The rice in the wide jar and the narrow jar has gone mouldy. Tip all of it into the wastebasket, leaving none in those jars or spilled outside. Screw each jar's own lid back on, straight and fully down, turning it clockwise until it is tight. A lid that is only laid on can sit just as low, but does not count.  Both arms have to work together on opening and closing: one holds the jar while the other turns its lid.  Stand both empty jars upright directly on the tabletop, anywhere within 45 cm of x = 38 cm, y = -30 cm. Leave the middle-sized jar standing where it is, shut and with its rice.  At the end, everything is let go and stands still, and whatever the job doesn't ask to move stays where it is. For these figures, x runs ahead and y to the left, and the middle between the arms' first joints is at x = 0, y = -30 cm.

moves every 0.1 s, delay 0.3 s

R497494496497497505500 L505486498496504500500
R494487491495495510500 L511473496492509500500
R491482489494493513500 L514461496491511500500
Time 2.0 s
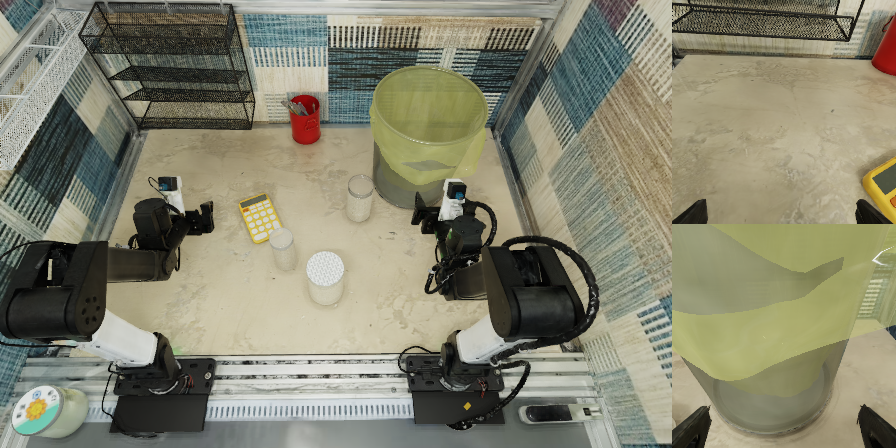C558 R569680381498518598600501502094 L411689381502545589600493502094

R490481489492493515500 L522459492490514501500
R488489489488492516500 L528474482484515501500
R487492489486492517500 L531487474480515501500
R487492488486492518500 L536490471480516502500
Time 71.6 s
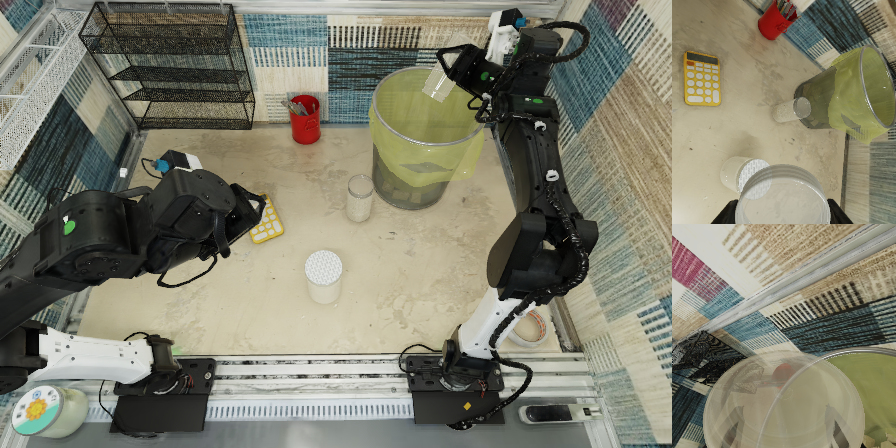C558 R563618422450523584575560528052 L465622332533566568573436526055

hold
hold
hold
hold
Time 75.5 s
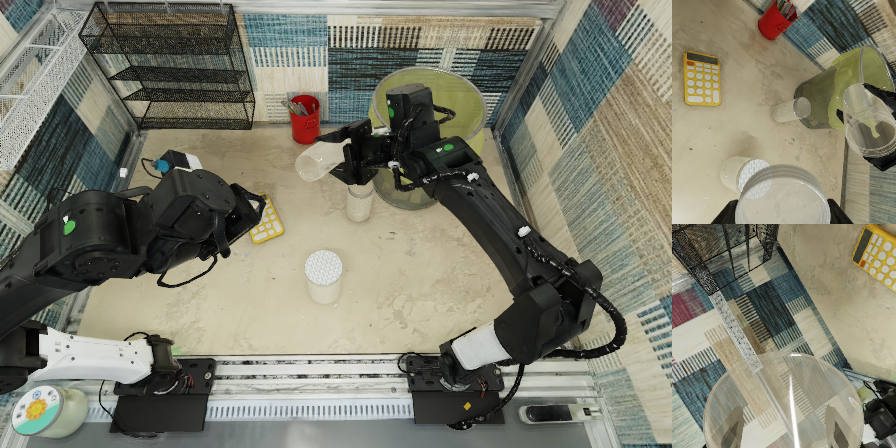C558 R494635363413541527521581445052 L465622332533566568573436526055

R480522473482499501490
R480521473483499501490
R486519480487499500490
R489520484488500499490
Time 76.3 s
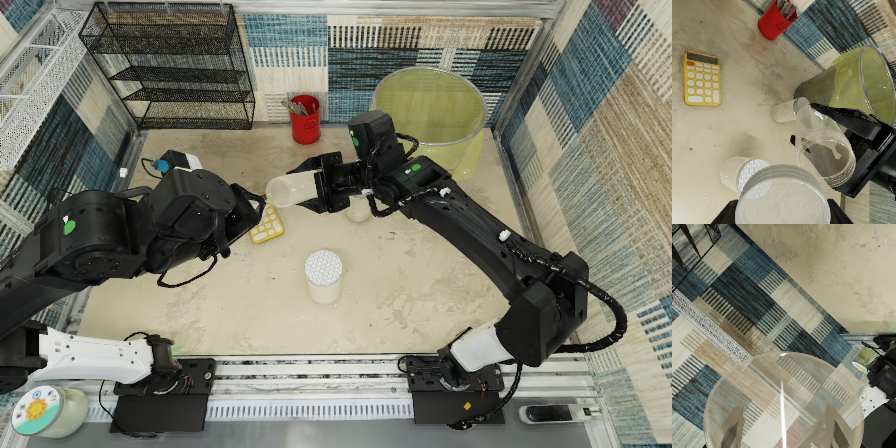C558 R482642350411543513520563425052 L465622332533566568573436526055

R494518487492499498490
R495517488493498498490
R495517488493498498490
R495518487493498498490
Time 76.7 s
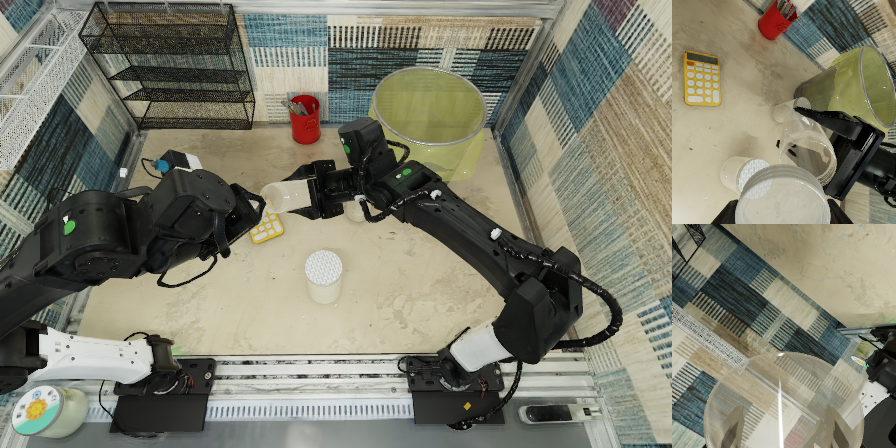C558 R480645348411544509520557421052 L465622332533566568573436526055

R496517488494498498490
R497515489495498498490
R499512491496498498490
R500512491496498498490
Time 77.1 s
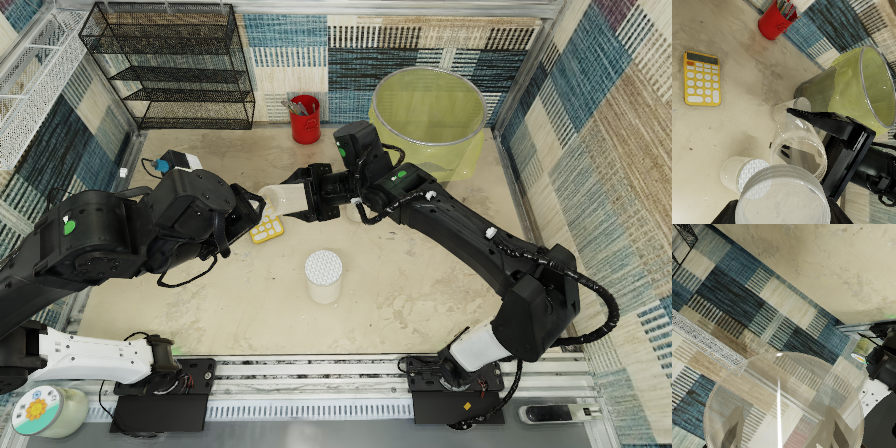C558 R478647346411544507520554419052 L465622332533566568573436526055

R500512491497498498490
R500511491497498498490
R500510492497498498490
R500505494
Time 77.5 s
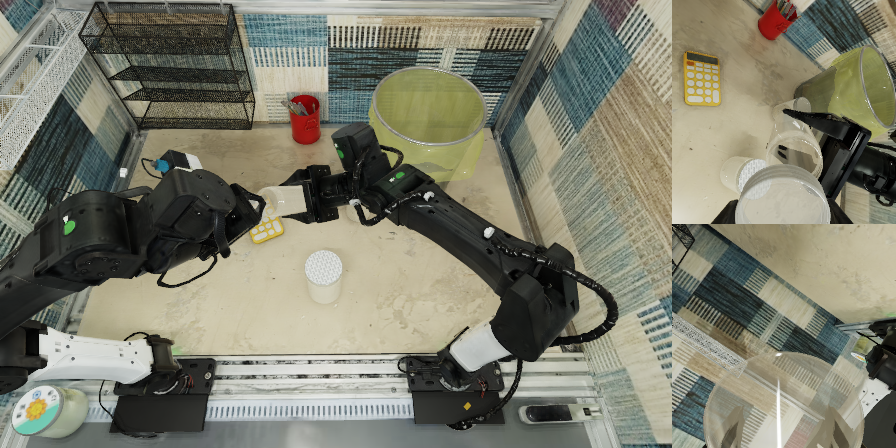C558 R478647346411545507520553418052 L465622332533566568573436526055

R501503496
R501502496
R501502497
R501501498
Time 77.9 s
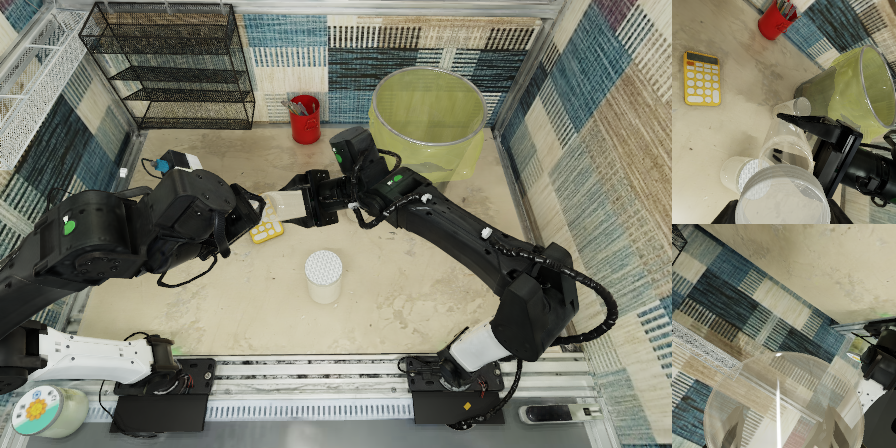C558 R478649345411546506522552417052 L465622332533566568573436526055

R501500498
hold
hold
L506509507
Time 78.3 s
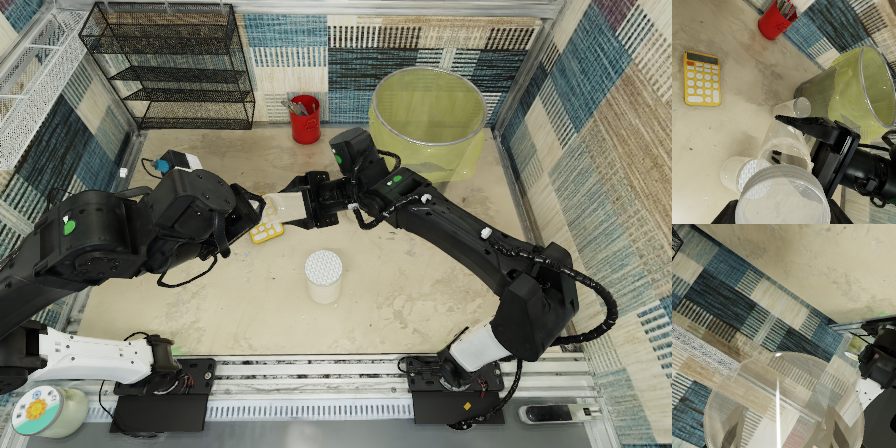C558 R478650344411546504522551417052 L465622332533566568573436526055

L511516512
L513519513
L513518512
L512513511
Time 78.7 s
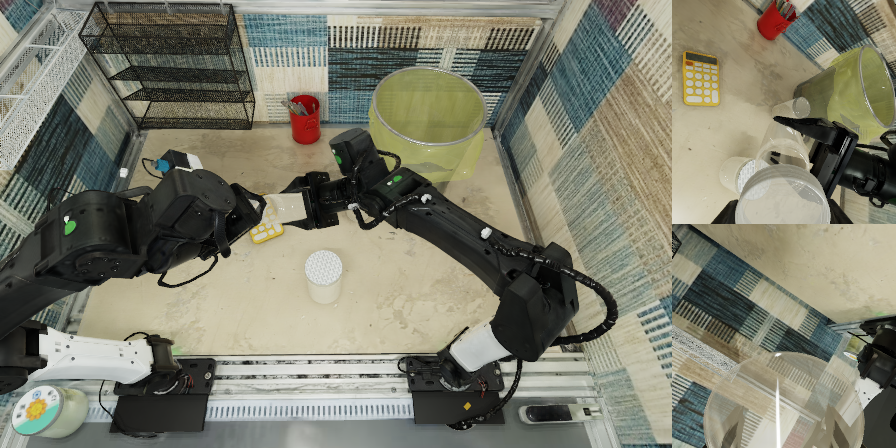C558 R478650344412547504523551417052 L466623332533565568573436526055

L510511510
L510512509
L508510507
L507510506500504501490
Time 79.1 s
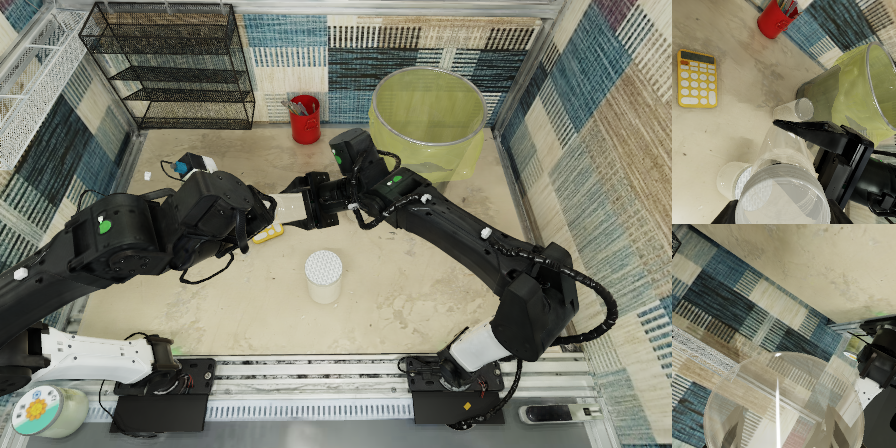C558 R478650344412547504523551417052 L469628336532566568573437526055

L506509507502505502490
L506506506505511506490
L505504504508515510490
L503501502511519512490
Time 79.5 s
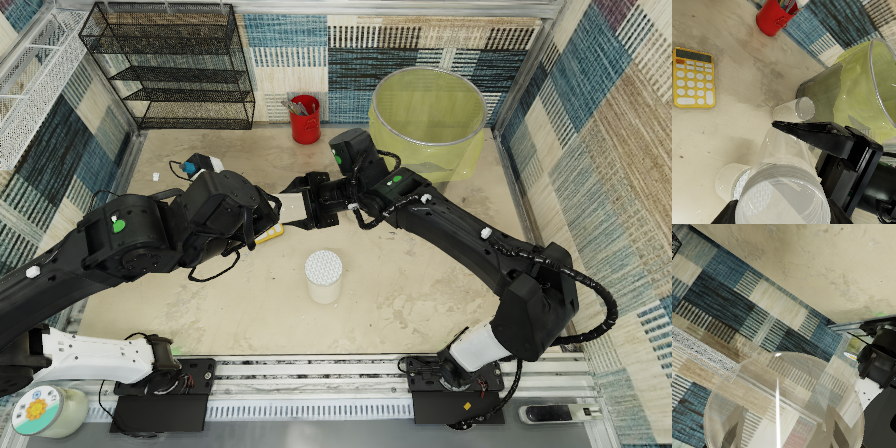C558 R478650344412547504523551417052 L470630337532566568574438525055

L503500501512521513490
R499498500 L503499501512522514490
R499498500 L503499501512522515490
R499498500 L503499501513522516490
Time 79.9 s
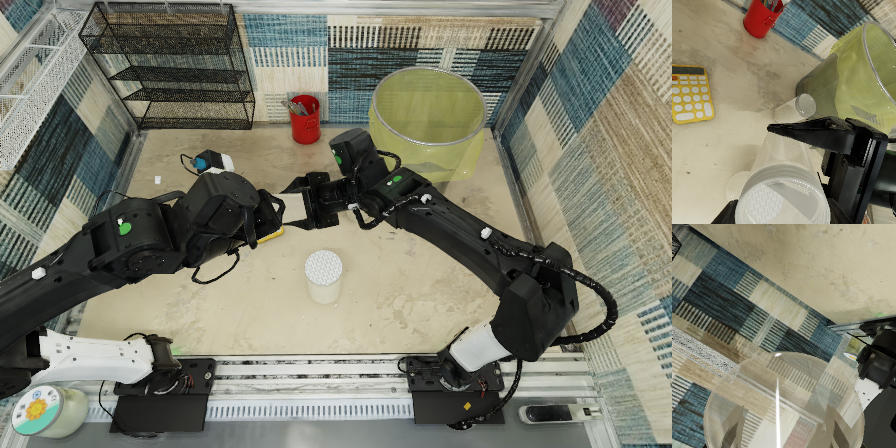C558 R478650344412547504523550417052 L471631339535564568584446507055

R499498500 L504499501513523515490
L504499502513523516490
L504499502513523516490
L504499501514523515490
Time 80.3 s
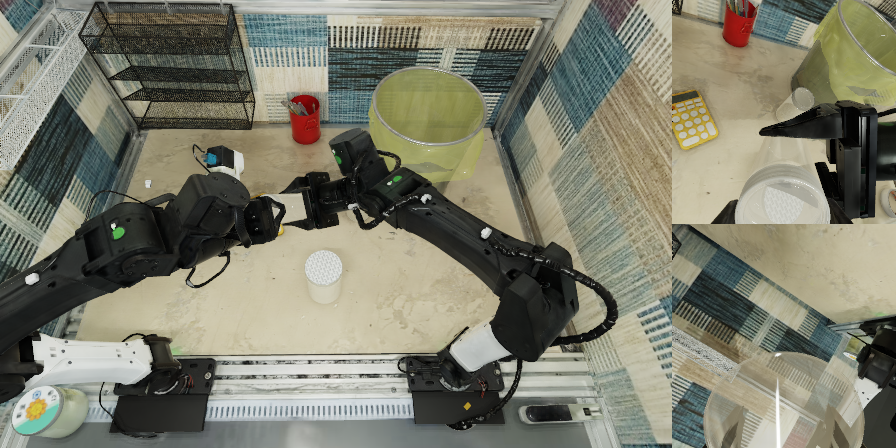C558 R478650344412547504523550417052 L471630339539562567590460484055

L504499501514523515490
L504499501514523515490
L504499501514523516490
L504499500514524516490
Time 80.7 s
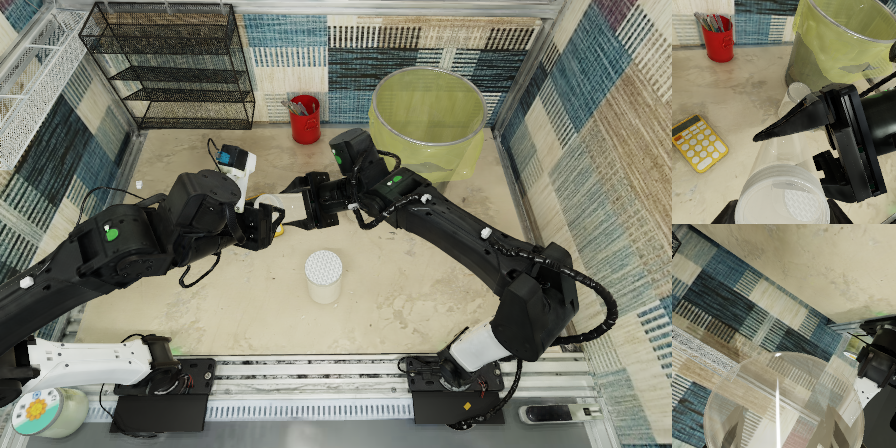C558 R478650344412546504523551417052 L472630339544561566590477462055

L504500500514524516490
L504500500514524516490
L504500500514524516490
L504500499514524516490
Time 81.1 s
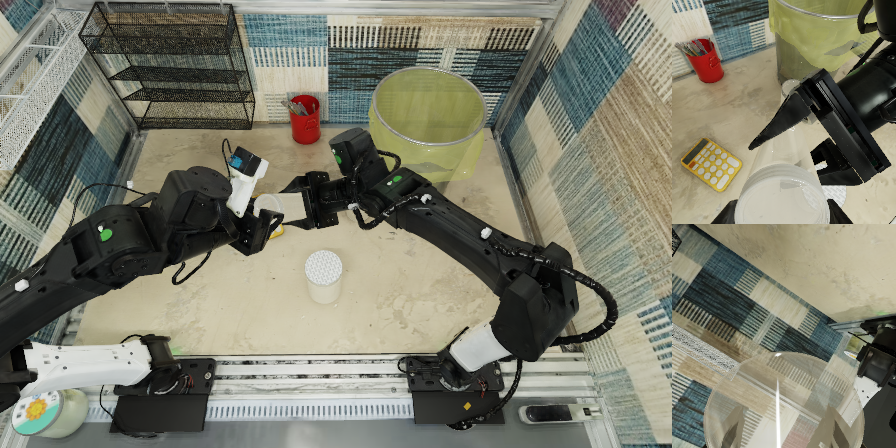C558 R478650344411546504523551417052 L473629339547561564583494445055

L504500499515524516490
L504500499515525517490
L504500499515525517490
L503498497511520513490
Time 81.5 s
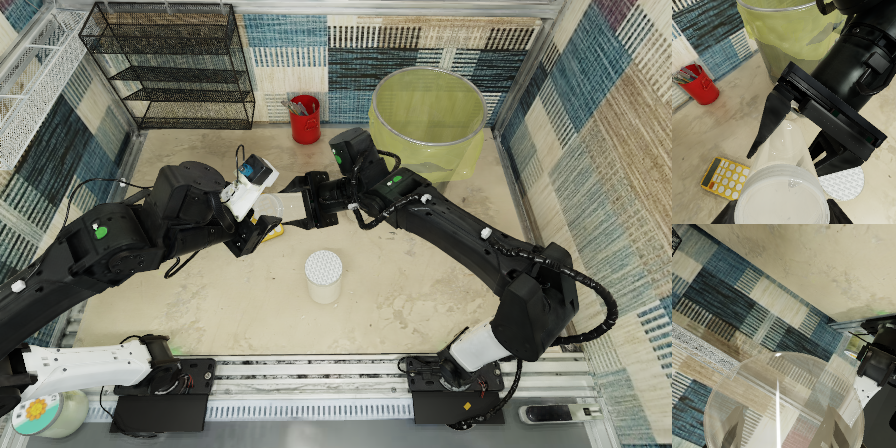C558 R478649344411546504522551417052 L474628339551561561568515428055

L502496495507514508490
R501503498 L502497495505511507490
R501505496497499499490 L502499494504510506490
R501506496497499498490 L502500494504510506490
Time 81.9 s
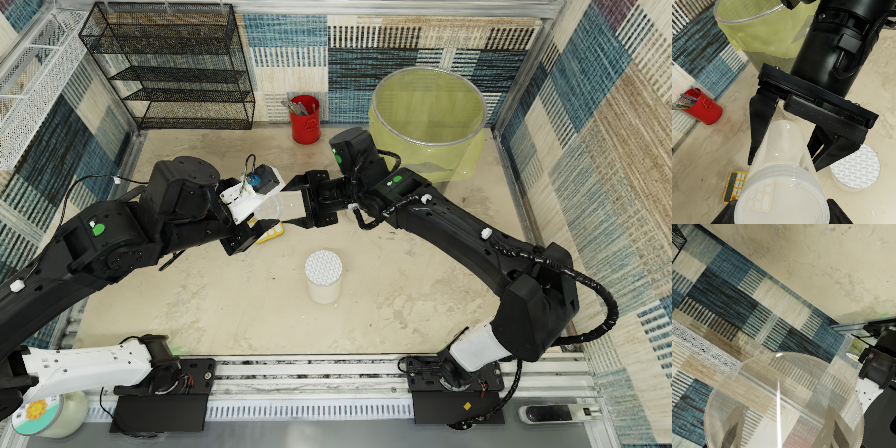C558 R477649345411545507521554418052 L474627340553561560556528422055

R501506496497499498490 L501500494504510506490
R501506496497499498490 L501500494504510506490
R501506496497499498490 L501500494504510506490
R501506496497499499490 L502500494504509506490
R501505496497499499490 L501500495504509506490
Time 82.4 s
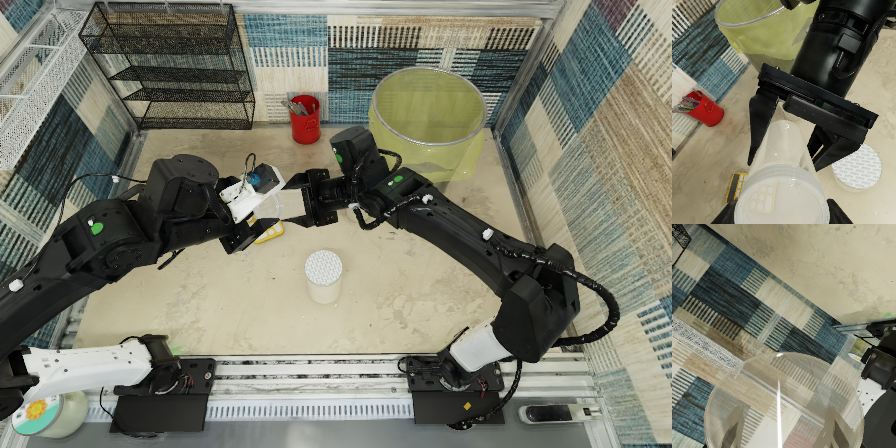C558 R478648345411545507521554418052 L474627340553561559556528422055

R501505497 L500500495505508506490
R501505497 L501500495504508506490
R501505497 L501501495504508506490
R501505497 L501501496504507505490
